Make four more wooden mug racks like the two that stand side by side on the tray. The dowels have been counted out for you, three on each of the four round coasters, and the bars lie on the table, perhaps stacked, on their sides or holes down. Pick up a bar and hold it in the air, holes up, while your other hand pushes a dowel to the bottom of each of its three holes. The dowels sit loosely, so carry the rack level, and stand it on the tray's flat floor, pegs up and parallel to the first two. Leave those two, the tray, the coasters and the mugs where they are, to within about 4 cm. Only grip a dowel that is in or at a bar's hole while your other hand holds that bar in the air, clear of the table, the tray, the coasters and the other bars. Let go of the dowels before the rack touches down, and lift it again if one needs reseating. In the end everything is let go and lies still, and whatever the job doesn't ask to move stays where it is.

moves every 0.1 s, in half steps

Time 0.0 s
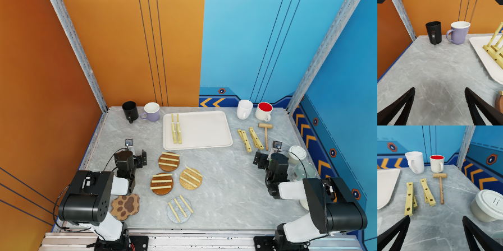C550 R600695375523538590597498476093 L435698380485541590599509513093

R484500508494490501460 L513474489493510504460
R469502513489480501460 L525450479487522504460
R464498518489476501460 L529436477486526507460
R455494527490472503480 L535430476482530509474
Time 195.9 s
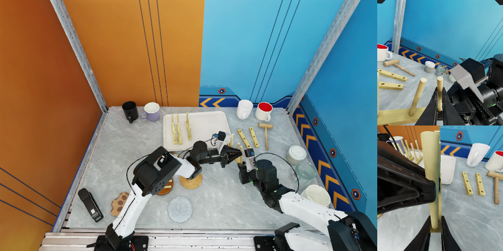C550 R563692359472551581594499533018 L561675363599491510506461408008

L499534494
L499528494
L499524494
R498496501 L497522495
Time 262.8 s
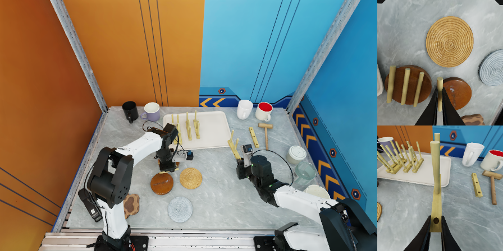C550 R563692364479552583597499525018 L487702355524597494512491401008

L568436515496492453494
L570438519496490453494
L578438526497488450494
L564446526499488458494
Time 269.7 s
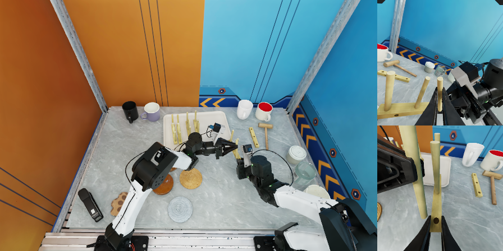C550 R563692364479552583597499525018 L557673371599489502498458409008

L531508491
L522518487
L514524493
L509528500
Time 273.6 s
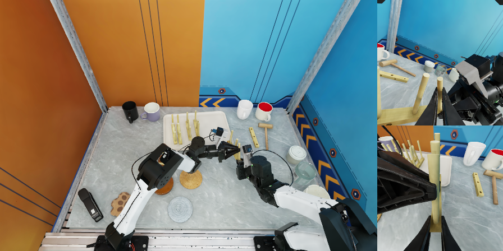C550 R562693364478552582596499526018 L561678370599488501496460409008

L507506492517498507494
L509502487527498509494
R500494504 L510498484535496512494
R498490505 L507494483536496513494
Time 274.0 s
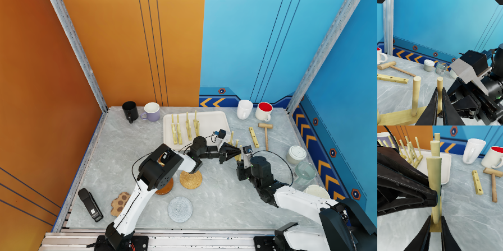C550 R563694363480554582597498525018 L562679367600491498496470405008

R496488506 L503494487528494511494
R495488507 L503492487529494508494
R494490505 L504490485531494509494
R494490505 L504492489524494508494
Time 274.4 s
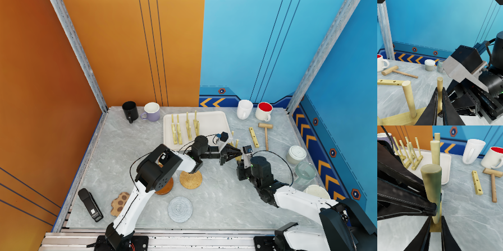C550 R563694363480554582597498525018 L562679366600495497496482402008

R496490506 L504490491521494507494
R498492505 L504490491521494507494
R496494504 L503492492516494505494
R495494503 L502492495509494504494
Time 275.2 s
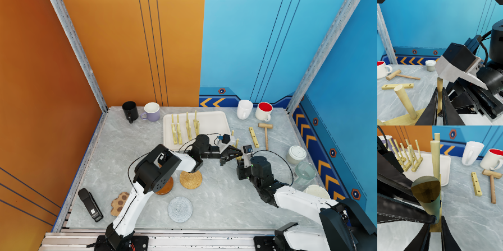C550 R563693364480552583597498525018 L563678364600498496496495400008

R496498502 L502494499499494503494
R496498502 L502496499499494503494
R496498502 L502494499499494503522
L502494499499494503522
L501492497499494503517
R504514494 L505474488504500496500
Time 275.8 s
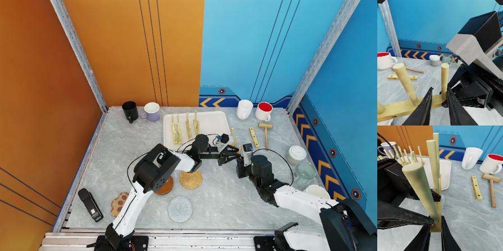C550 R562690365478549584597499526018 L561683368600504503503490401028

R504518491492500497490 L511462481509504491500
R504518491492500497490 L512458479509506491500
R504518491494500496490 L496458473511506495500
R504518491494500496490 L479460471510508497500
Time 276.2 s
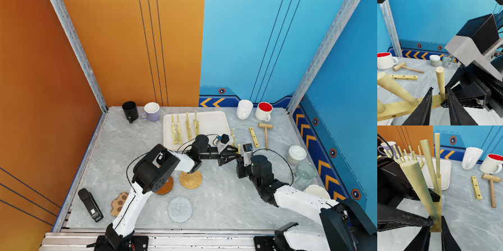C550 R562690365478549584597499526018 L561682366600504503504491400028

R504518494494500496490 L453466470509508509500
R502518495494500496490 L437476478507508519500
R500516500495502498490 L419488485507508532500
R504516504496504496490 L408494486508510538500
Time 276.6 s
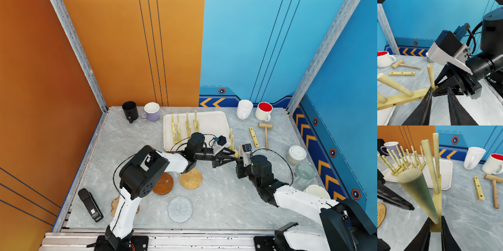C550 R561690365476549584596500528018 L553678360599514499500494400028

R504518504494504496490 L428500500506506530500
R504522507494506496490 L423518507504504534500
R501524511494506496490 L419538507501506542500
R497524517494506496490 L403542513502506548500
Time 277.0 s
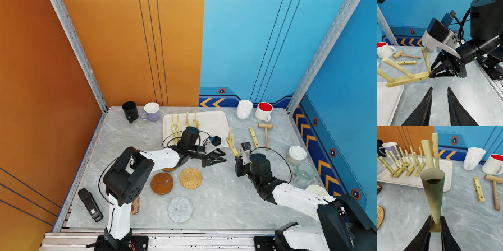C550 R561691367477549584596500527018 L542680359594533497498496400028

R495524521496506496490 L398524520506506548500
R488522526496506497490 L398516520509506549500
R482524531496506497490 L396522516508506552500
R479524538496506497490 L393530513505506554500
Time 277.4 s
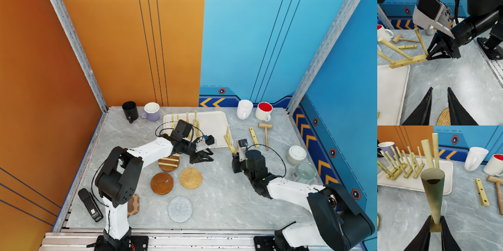C550 R558692372478549584597500525018 L528683361584554495495499400028

R477524543499506498490 L389532515505506554500
R476526546499508498490 L387530516505506555500
R476528546498508496490 L387532516505504555500
R475526544496508497490 L386536514504504556500
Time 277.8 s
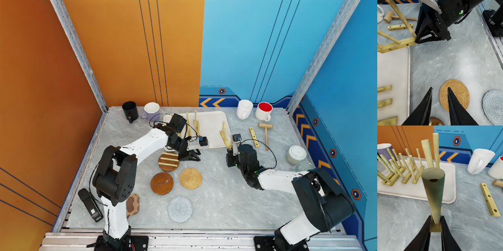C550 R553693381479548585597500524018 L514686363567574495492501400028

R477526543496508497490 L385540515502504557500
R477528543496508497490 L384540518502504557500
R477534543496508496490 L385542520502502557500
R478538540496508496490 L390546517500502558500
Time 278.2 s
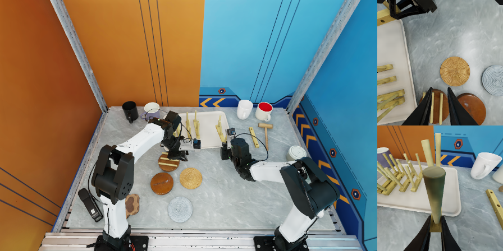C550 R548693389481547586598500522018 L500690364546589497488503401028

R478538540496508496490 L394548517500502558500
R478538540494508496490 L403546517500502558500
R479538542494508496490 L408544517502500557500
R478540540494508496490 L412544517502500557500
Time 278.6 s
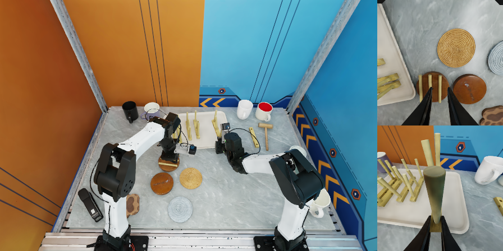C550 R543693398482545588598501520018 L488696365521598498485501401028

R479548538492508493490 L416542515502500557500
R479552533490508494490 L438532515501498542500
R479554533489508492490 L459520512500498527500
R480558532487508493490 L476510510498498514500
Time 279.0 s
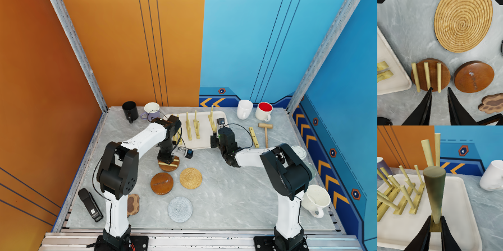C550 R538693407483542589598502518018 L480699366503600500484500401028

R479560533487508491490 L482508509498496510500
R478568527487508491490 L487508509496496506500
R475572521487508491490 L488508508497496504500
R475580513487508491490 L492508506497496504500
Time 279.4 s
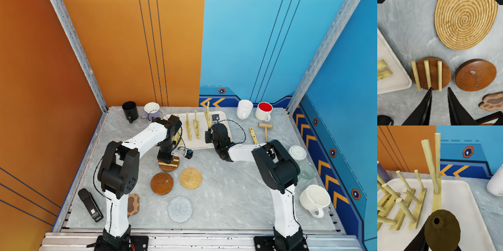C550 R533695414484541590599503516018 L479700366500600500483500401028

R479582506486506489490 L493506504
R488576499486506489490 L496502502
R495574494487506491490
R500570491487506491490
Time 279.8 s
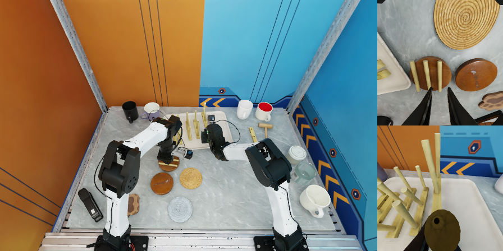C550 R529699416485542589599503515018 L479700366499600499483499401028

R500572491488506490490
R502566490489504492490
R503564487489504492490
R505560488490504494490
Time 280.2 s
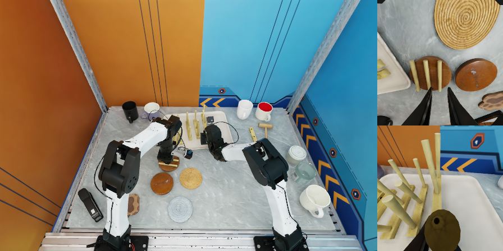C550 R529703416486544589599502514018 L479700367499600499484499401028

R504560489492504493490
R503560487492504493490
R503560487492504493490
R503552487492504493490
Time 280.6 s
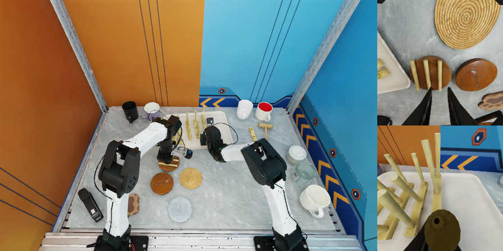C550 R528705416486544589599502514018 L479700367499600499484499401028

R504548489492504493490
R505546488492504493490
R505546488492504493490
R505546488492504493490
R505546488492502493490
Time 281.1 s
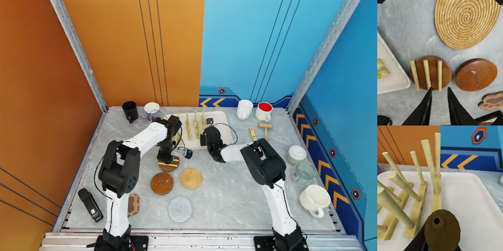C550 R528706416487545588599501514018 L479700367499600499484499401028

R505542488493502495490
R504528491496502496490
R505514493
R504508496
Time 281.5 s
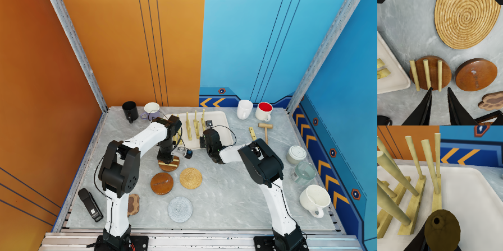C550 R529710415489547588599500513018 L479700367499600499484499401028

R504508496
R503508496
R503506496
hold
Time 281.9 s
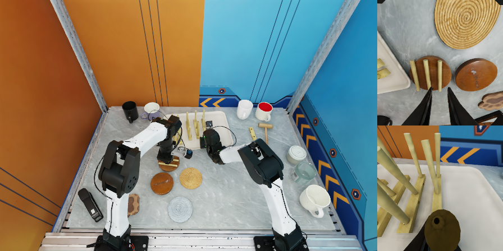C550 R529710415489547588599499512018 L479700367499600499484499401028

hold
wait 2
R500502500498500501518
R500500500500500500517
R500502500500500500515
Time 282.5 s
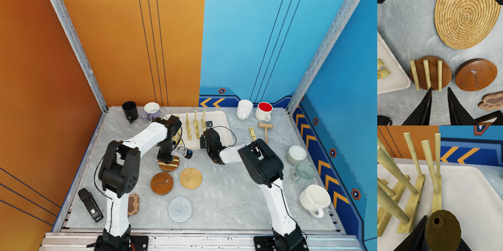C550 R529710415489547588599500512033 L479700367499600499484499401028

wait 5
R501488497
R501474497
R501462493
R501448488
R504438469
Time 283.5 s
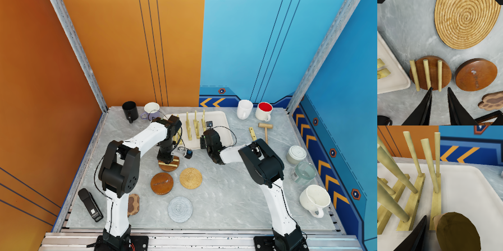C550 R530710414490548587599499512033 L479700367499600499484499401028

R504428455
R520426441
R534430438502500504500
R558440446
